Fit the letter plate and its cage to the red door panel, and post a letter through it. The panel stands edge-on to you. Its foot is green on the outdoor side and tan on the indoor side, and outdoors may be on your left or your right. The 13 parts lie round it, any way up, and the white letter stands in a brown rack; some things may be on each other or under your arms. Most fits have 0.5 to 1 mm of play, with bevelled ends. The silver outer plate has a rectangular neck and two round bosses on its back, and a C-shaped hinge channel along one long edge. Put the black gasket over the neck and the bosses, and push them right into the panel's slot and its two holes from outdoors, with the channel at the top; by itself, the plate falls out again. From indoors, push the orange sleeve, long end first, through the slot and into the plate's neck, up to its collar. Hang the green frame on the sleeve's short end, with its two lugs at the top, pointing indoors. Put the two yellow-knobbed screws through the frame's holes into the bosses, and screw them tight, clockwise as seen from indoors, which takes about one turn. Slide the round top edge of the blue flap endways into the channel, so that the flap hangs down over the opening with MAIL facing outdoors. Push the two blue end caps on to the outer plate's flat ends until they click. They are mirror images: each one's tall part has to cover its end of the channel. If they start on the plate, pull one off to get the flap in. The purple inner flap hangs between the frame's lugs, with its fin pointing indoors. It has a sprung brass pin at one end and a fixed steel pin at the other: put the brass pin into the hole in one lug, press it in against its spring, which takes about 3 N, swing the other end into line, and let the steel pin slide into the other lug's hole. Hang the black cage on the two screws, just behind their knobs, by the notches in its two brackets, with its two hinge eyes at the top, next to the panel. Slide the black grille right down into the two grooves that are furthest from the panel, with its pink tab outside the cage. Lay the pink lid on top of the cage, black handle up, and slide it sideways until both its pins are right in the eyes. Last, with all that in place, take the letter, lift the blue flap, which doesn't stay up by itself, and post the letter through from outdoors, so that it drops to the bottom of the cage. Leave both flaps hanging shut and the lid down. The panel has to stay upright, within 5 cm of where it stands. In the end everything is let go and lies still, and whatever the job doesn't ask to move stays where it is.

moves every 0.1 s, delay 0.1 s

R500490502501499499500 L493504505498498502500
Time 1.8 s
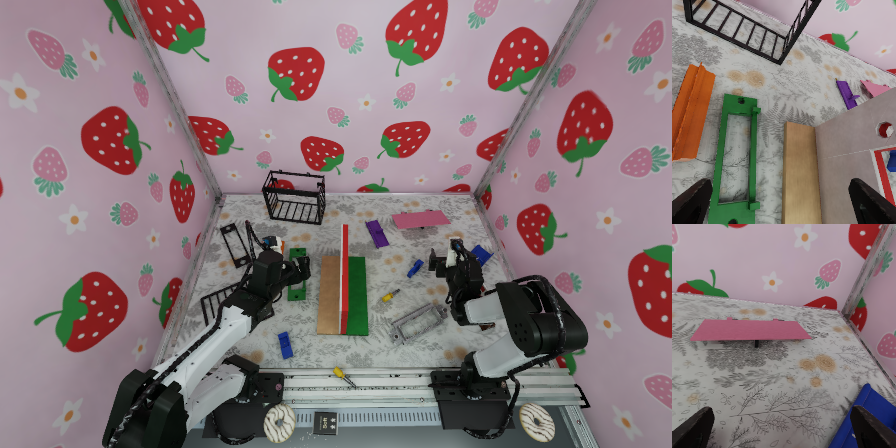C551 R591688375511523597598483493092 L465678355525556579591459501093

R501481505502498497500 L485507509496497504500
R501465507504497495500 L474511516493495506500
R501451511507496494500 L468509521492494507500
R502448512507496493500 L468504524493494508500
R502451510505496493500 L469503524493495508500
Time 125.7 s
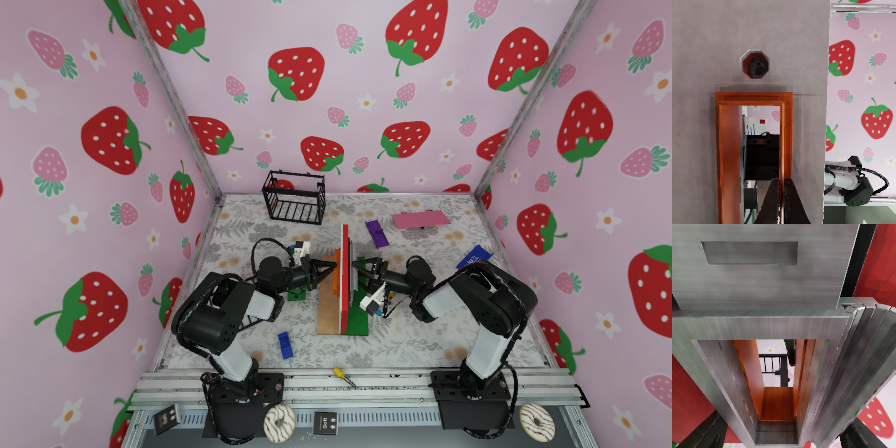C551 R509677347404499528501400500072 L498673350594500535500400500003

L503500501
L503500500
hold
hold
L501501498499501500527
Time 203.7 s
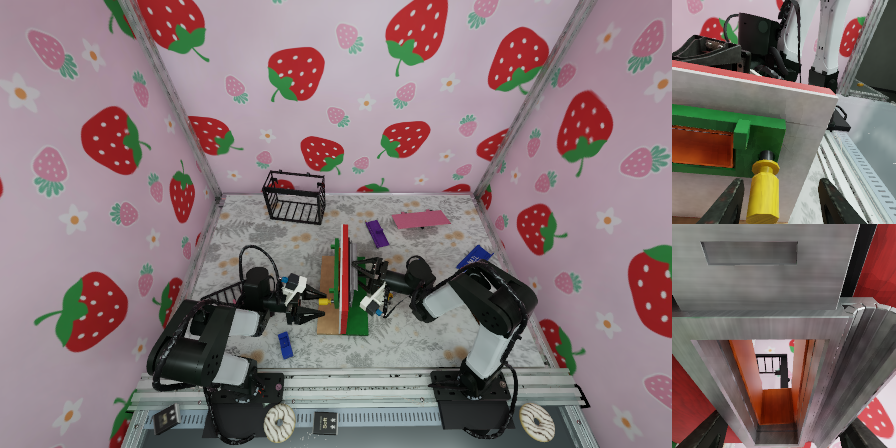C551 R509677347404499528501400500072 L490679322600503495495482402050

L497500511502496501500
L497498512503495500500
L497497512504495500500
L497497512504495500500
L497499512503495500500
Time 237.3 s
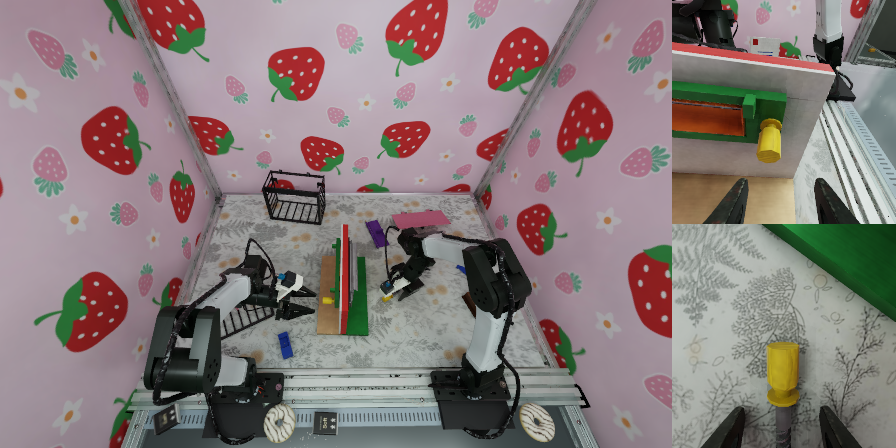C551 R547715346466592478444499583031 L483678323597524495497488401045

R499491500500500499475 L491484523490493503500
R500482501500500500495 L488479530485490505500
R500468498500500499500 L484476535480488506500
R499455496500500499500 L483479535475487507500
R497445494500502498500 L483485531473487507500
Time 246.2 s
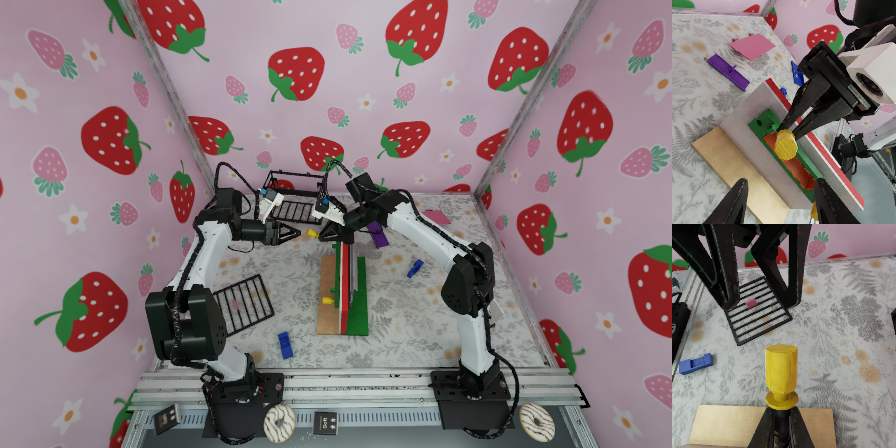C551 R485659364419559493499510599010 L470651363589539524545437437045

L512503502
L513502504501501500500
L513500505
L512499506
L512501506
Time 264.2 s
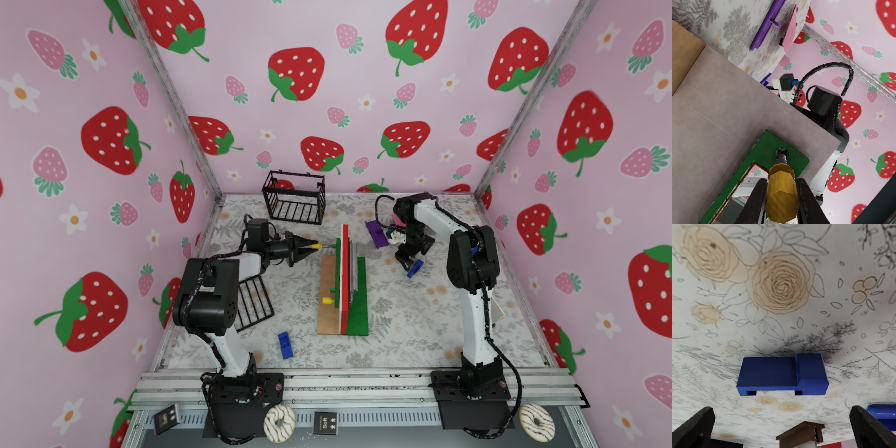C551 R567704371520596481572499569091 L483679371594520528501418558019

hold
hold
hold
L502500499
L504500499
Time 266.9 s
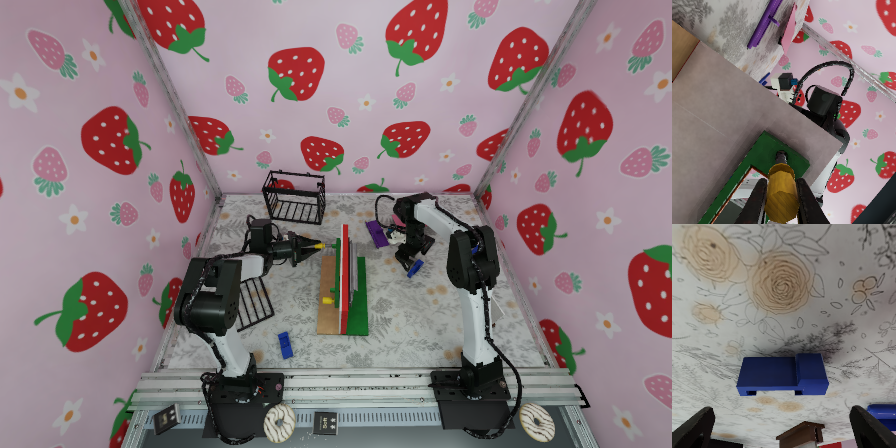C551 R567704371520596481572499569091 L485679371594520528500418558019

L507499500
L509500500
L509500500
L507500500
L507500500
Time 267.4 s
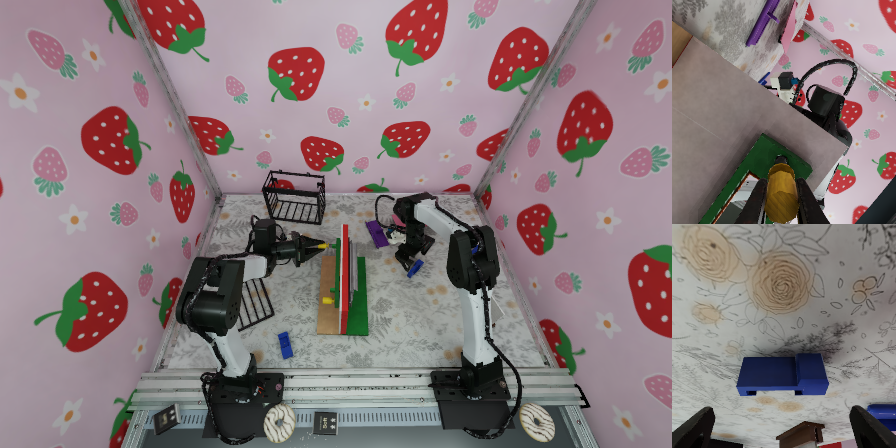C551 R567704371520596481572499569091 L488679371594520528500418557019

L507500500
L506500500
L507500500
L507500500
L506500500
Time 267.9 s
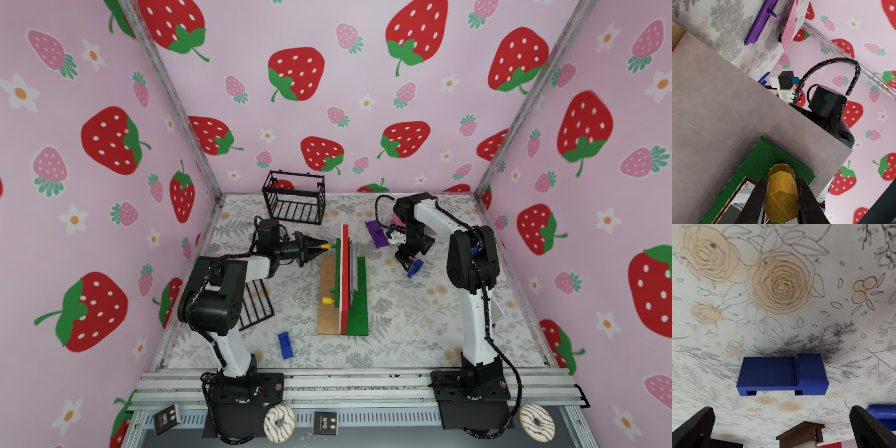C551 R567704371520596481572499569091 L491679371594520528500418557019

L505500500
L502500499
hold
hold
hold
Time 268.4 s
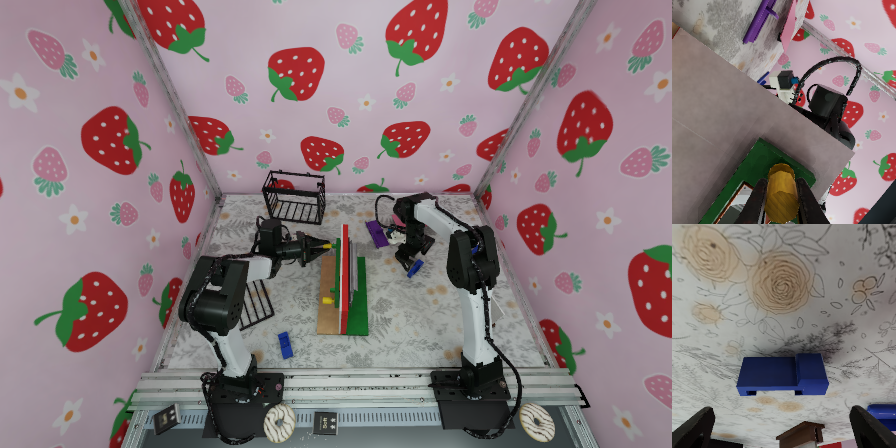C551 R567704371520596481572499569091 L492678371594520528500418557019

L500500500500500499527
L500500500500500499527
L500500500500500500519
hold
hold
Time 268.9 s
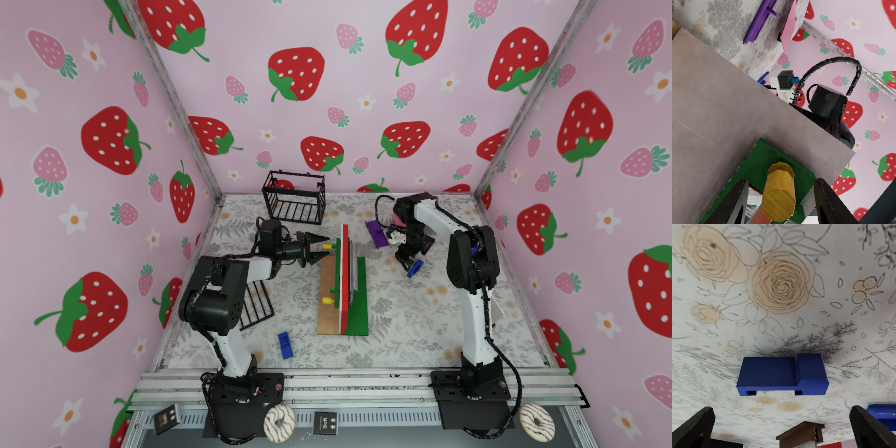C551 R567704371520596481572499569091 L492679371594519528500418558044

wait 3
L498499500500502499500
L496499500499503497500
L497499500496507494500
L498498500494510491500
L497494502495513489500
L497489502497515488500
L498486500503516488500
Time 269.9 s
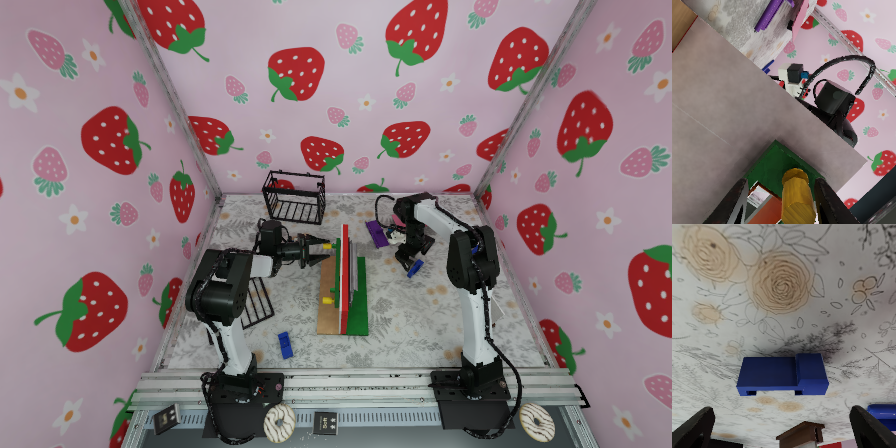C551 R567704371520596481572499569091 L492682370598514517500423564045

L498486499506516489500
L498488498509513491500
L497488499510510493500
L496488500508507495500
L496489501506505497500
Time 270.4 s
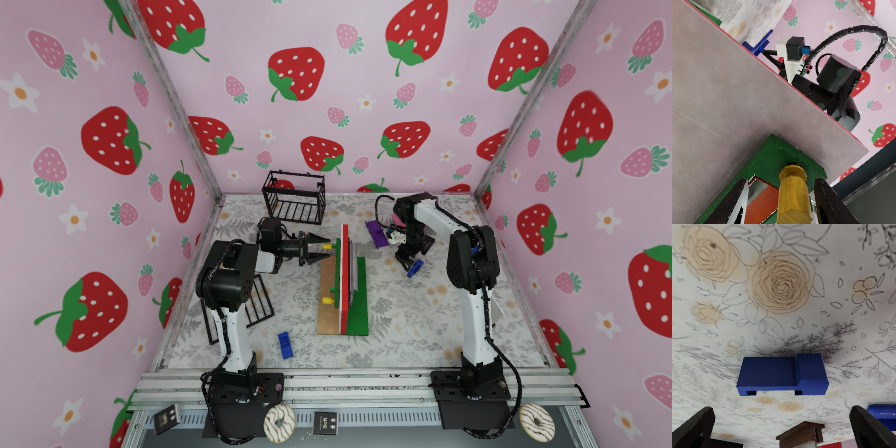C551 R567704371520596481572499569091 L492681370600504505501420560045

L496491502504503498500
L496493503503501499500
L495495503
L496495503
L496495503
L496495503
L496495503
L496496503
L496496503
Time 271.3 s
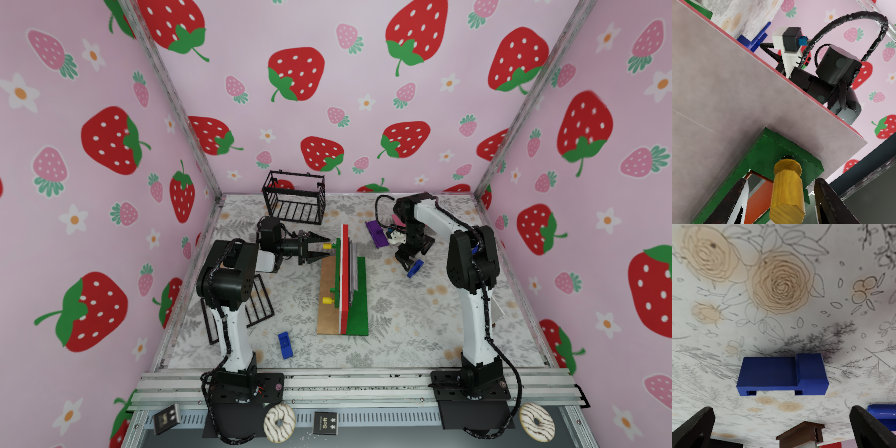C551 R567704371520596481572499569091 L492679369600503503501419558045

L497496502
L499496501
L499497501
L499497501
L499497502
L499497502
L499497502
L499497501
L499497501
L499497501
L499497501
L499497501
L499498501
L499497501
L499498501499501500500
L499498501497500500500
L500498501498500500484
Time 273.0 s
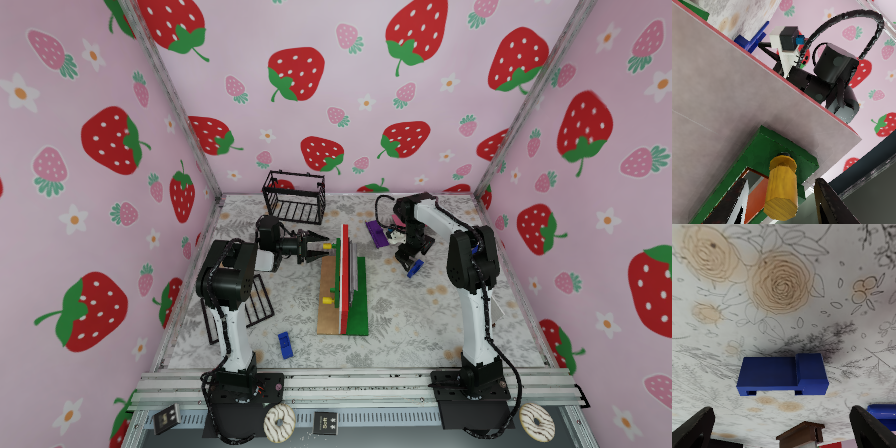C551 R567704371520596481572499569091 L492678370600502502501418557045

L500499501499499500484
L500499501499499500471
L500499501499499500479
L500500501498500500490
L500500501498500500491
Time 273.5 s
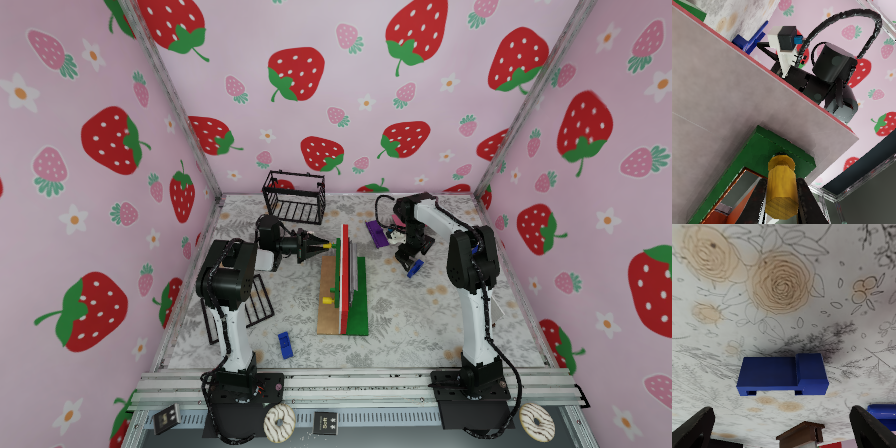C551 R567704371520596481572499569091 L492678370600502502501418557018

L500500501499500500491
L500500501499500500491
L502500501
L504500501
L504500501521500500490
L504500501544501501490
L503500501564501501490
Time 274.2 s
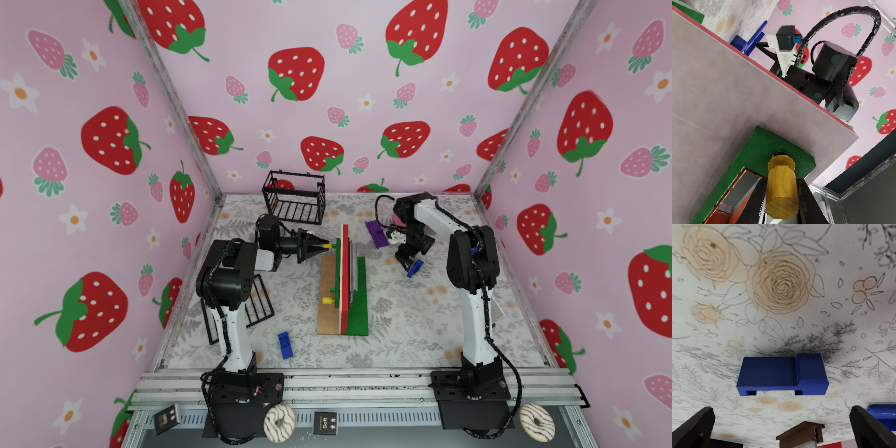C551 R567704371520596481572499569091 L492678370600502502501414551018

L503500502575501501490
L503500502581501501490
L503501502585500501490
L500500500500500500490
L500500500500500500490
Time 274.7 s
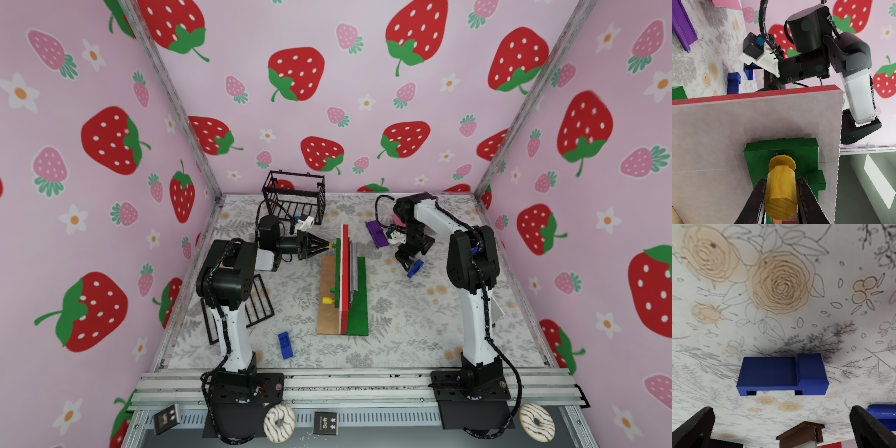C551 R567704371520596481572499569091 L492678370600502501503401486019

L501500500496500500490
L502500499504500500490
L502500499504500500490
L502500499504500500519
L502500499505501500519
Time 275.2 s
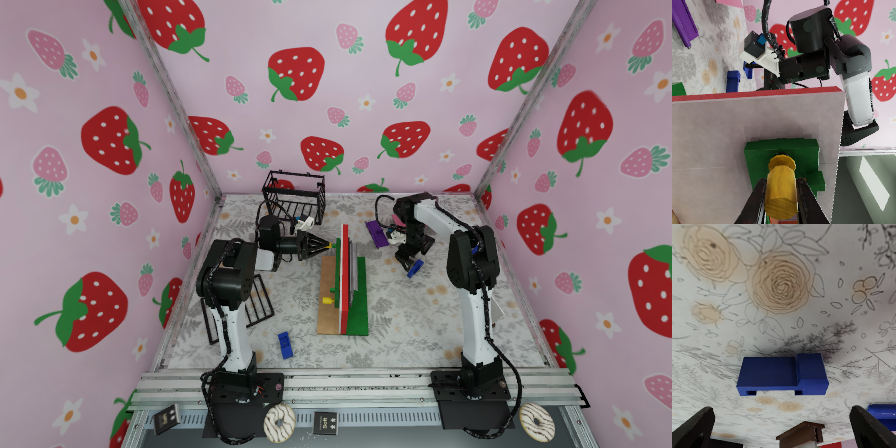C551 R567704371520596481572499569091 L492678370600502501502400491021

L501500500507501500514
L502500499508502499500
L502500499510502499500
L502501500512503499500
L502502500512503499500
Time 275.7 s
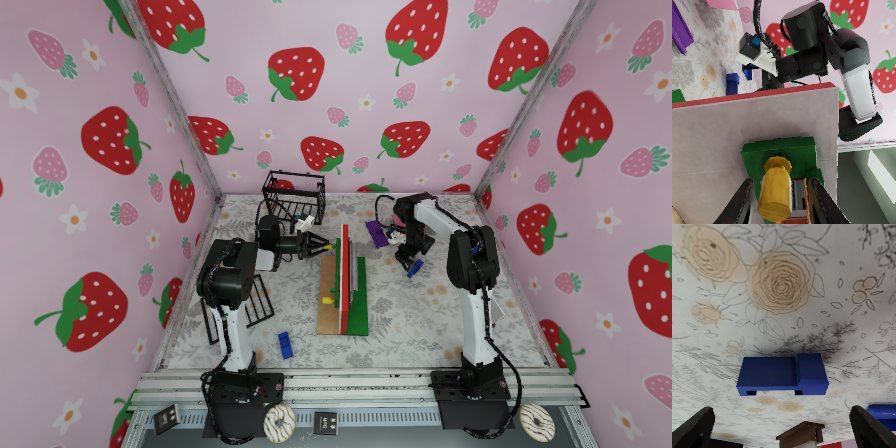C551 R567704371520596481572499569091 L492678370600502500502401483036

L502502500512503499500
L501502499488502499500
L501502499464501500500
L501501500444500501500
L501502500433500502500
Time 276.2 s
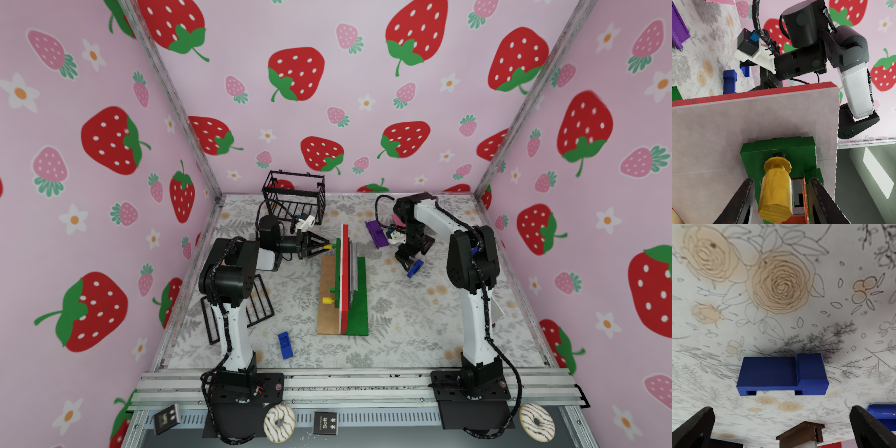C551 R567704371520596481572499569091 L492678370600500498500400499036

L501502500448500501500
L501502500465500501500
L501502500481500500500
L501503500489500500500
L501503500494500500500
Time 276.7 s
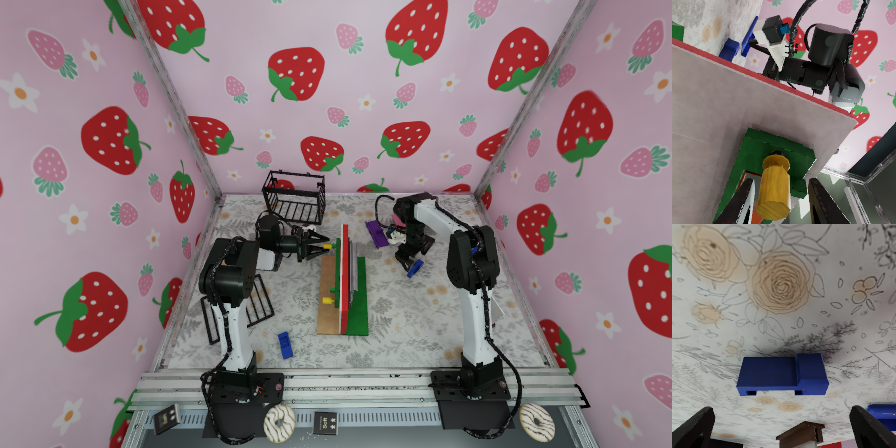C551 R567704371520596481572499569091 L492677370600500498501408538036

L501504499495500500500
L501504499496500500500
L501504499497500500500
L501505499497500501500
L501505499497500501500
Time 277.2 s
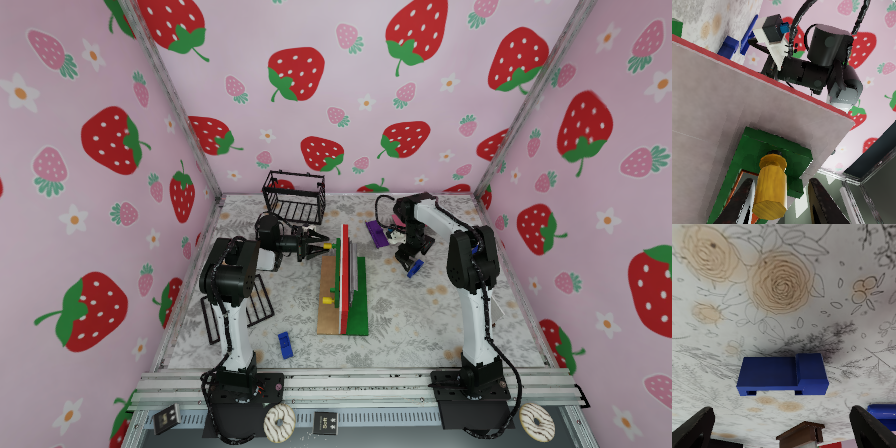C551 R567704371520596481572499569091 L492677370600500498501408540036

L501505499497500501500
L501502500
hold
hold
hold
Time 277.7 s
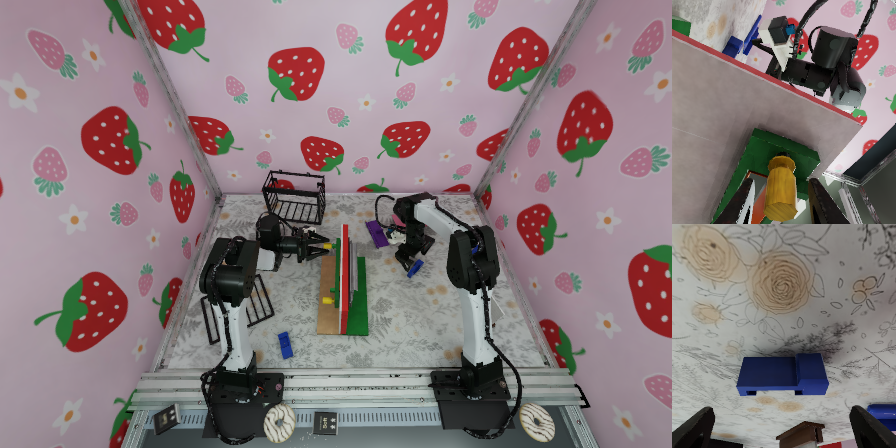C551 R567704371520596481572499569091 L492678370600500498501409542036

hold
hold
hold
hold
L501498500
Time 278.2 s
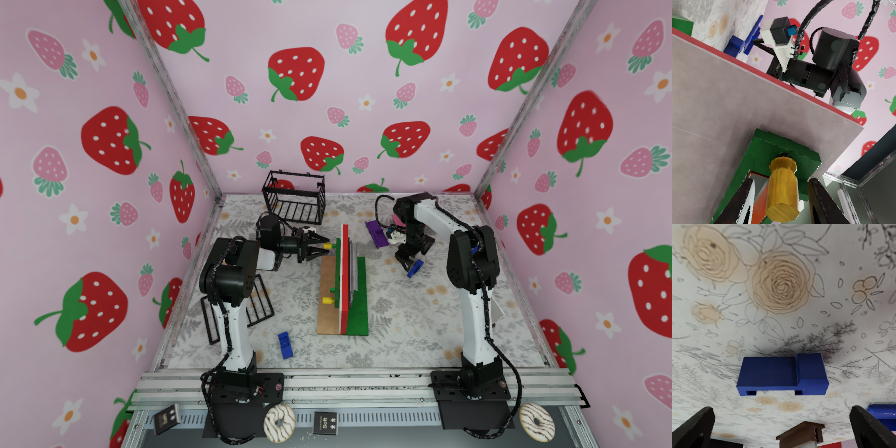C551 R567704371520596481572499569091 L492679370600501498502410543036

L501498500
L501498500501500500472
L501497500501499500472
L502497500501499500486
L503498500500499500490
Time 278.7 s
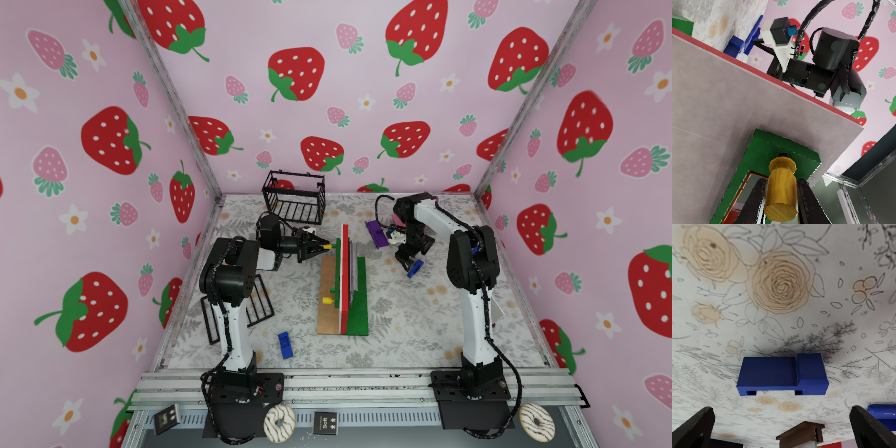C551 R567704371520596481572499569091 L492679370600501498502410543020

L503498501524499499490
L502498501548499498490
L502498501569500498490
L501499500580500497490
L501499500586500497490
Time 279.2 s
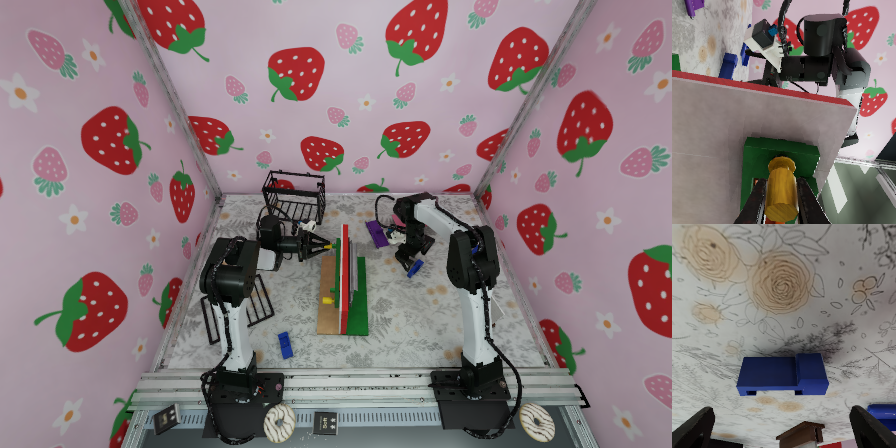C551 R567704371520596481572499569091 L492678370600501498501400506019

L500500500588500497490
L500500500590500497490
L500500500591500497490
L500500500591500497490
L500500499592500497490
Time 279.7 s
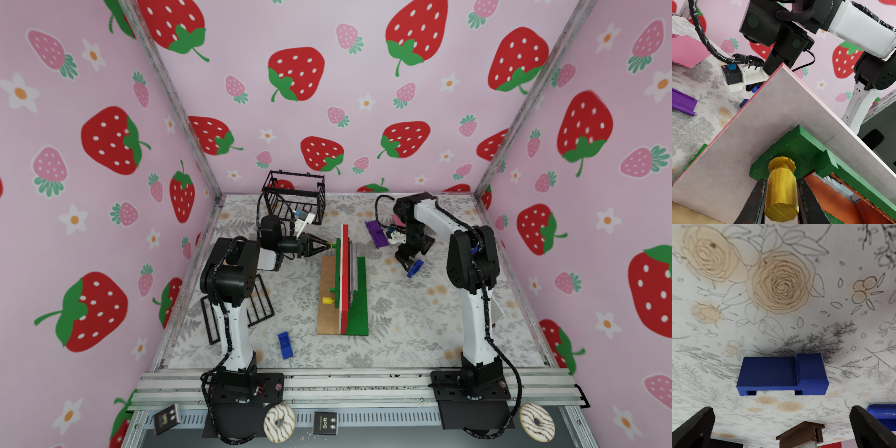C551 R567704371520596481572499569091 L493678371600501498499440420019

L500500499592500497490
L500500499593501497490
L500500499593501497490
L500500499593501497490
L499500499592501497490
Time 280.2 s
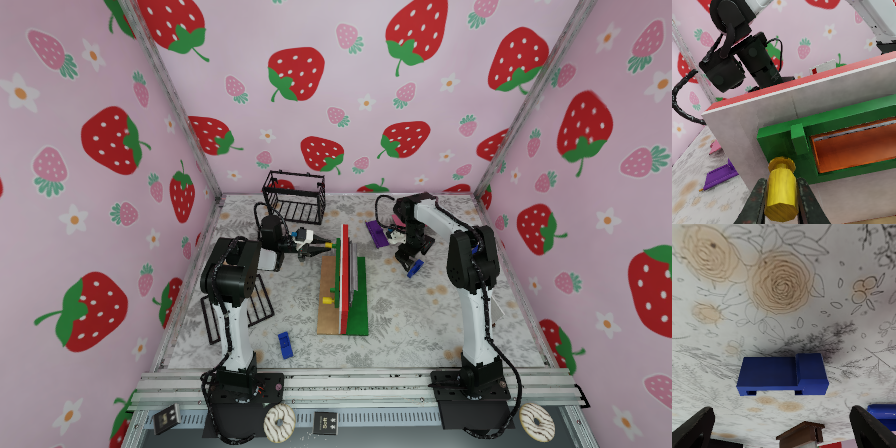C551 R567704371520596481572499569091 L493678371600501499498539408019

L499500499591501497490
L499500499591501497490
L498500499591501497490
L498500500567500498490
L497500499542500499490
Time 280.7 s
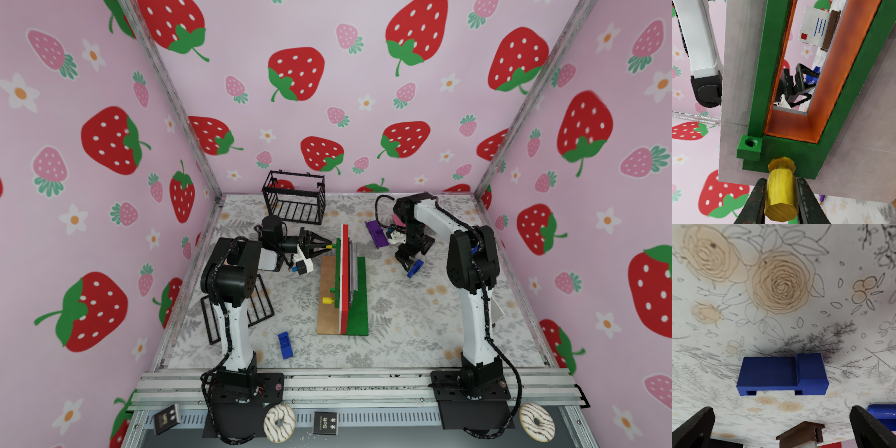C551 R567704371520596481572499569091 L494678371600501499499599486019

L497500500523500499490
L497500499513500499490
L497500499508501499490
L497500499507501499490
L497500499507500499490
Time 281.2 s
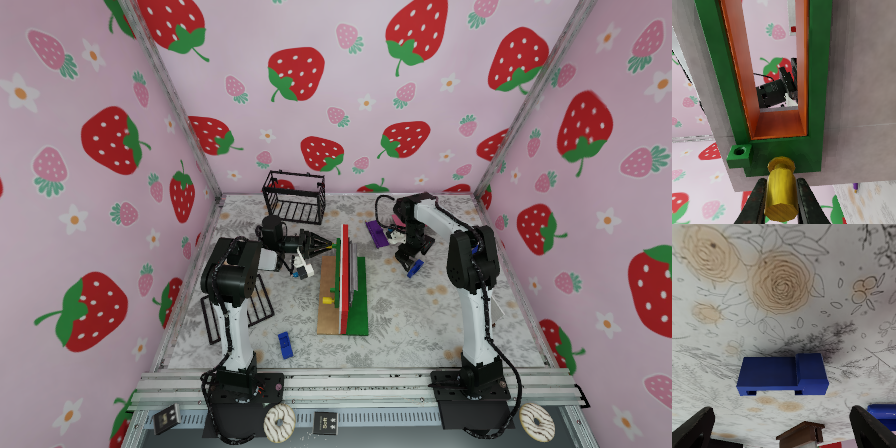C551 R567704371520596481572499569091 L494678371600501499499600509019

L497500499506501499490
L497500499506501499518
L497500499506501499518
L497500499505500499514
L497503499
L497505499
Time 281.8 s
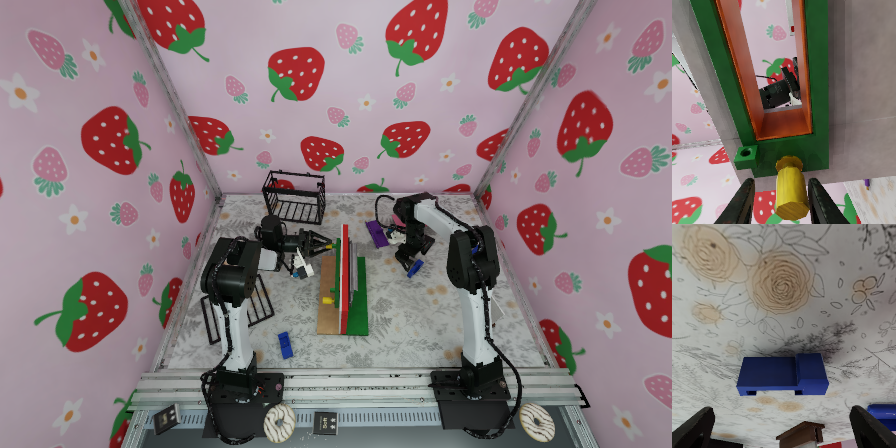C551 R567704371520596481572499569091 L494676371600500499500598518036

L498507499496500501500
L498508499474500501500
L498507499452500502500
L498506499434500502500
L498506499425500502500
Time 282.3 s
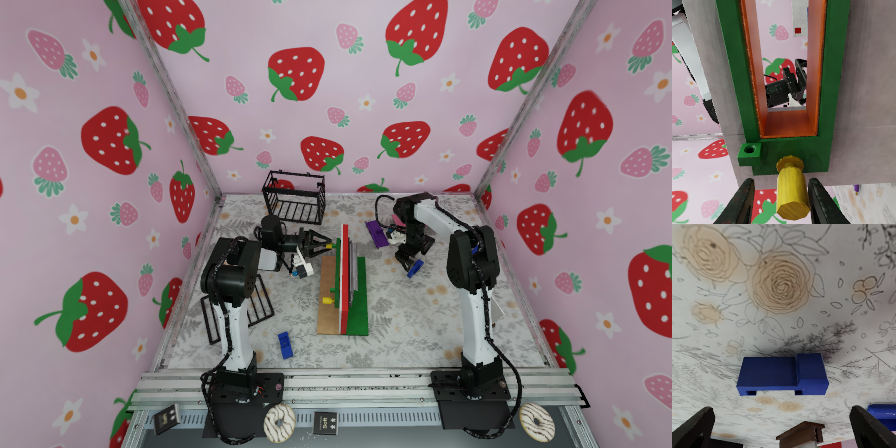C551 R567704371520596481572499569091 L493676371600500499500600500036

L498505499420500503500
L498506499418500503500
L498506500416499503500
L498504500415499503500
L498503500415499503500
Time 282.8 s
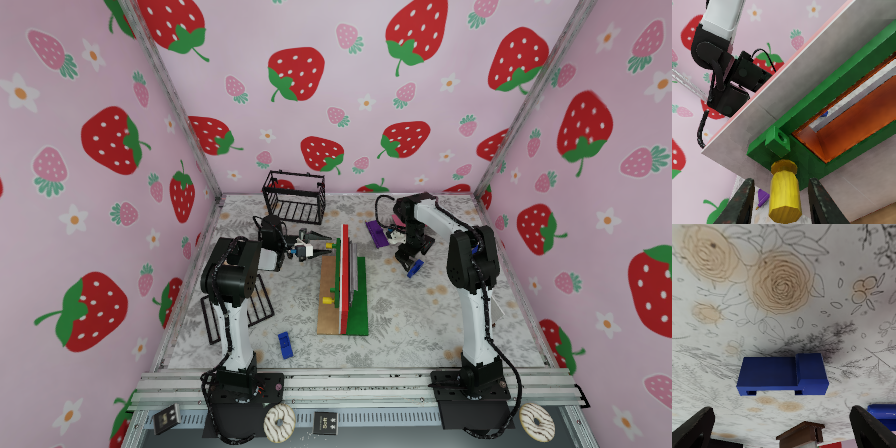C551 R567704371520596481572499569091 L493677371600501498498564423036

L498503500416499502500
L498502500417499502500
L498502500418499502500
L498504500417499503500
L498505500418499503500
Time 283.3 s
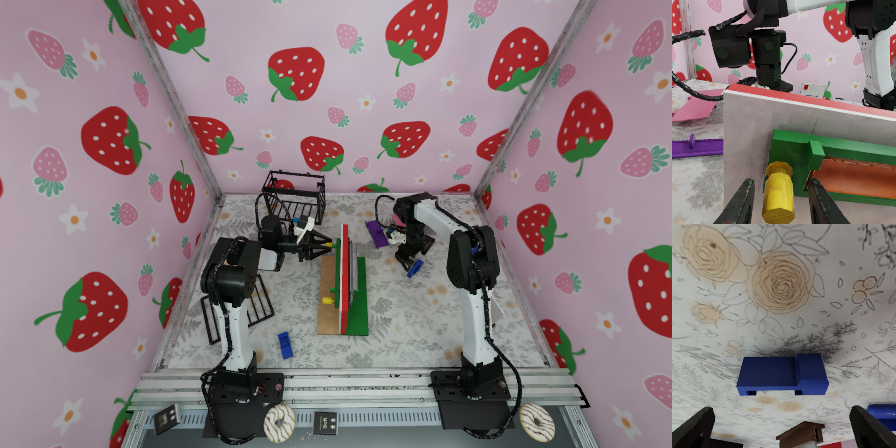C551 R567704371520596481572499569091 L493677371600501498498474404036

L498505500418499503500
L498503500418499502500
L498501500419499502500
L498501500419499502500
L498503500420499502500
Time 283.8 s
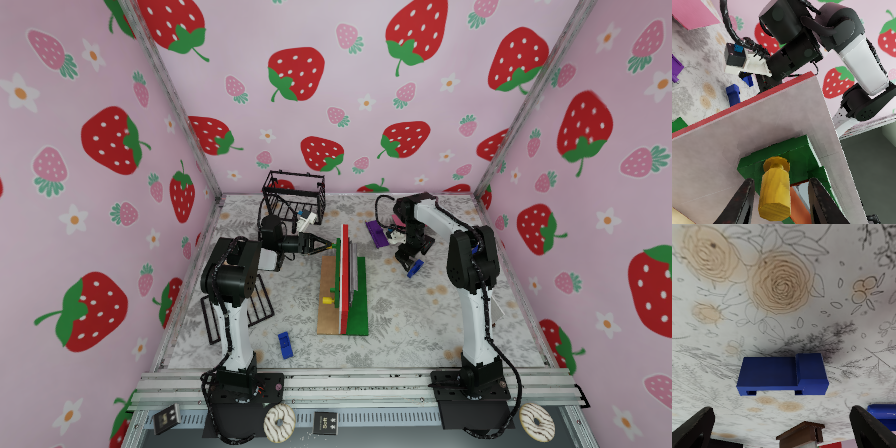C551 R567704371520596481572499569091 L493677370600500497500406466036

L498504500420499502500
L498504500441499502472
L498505500462499501472
L498503500481499501485
L498501501491499500491
